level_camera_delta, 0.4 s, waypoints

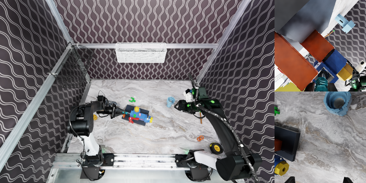R 279 670 385, -32 85 42, 92 38 -7, 55. L -112 788 416, 93 35 6, 21 -70 69, 16. Camera 890, 0 79 62, 100 0 0

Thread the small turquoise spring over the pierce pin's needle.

R500500500500500500501 L500496499502500501484
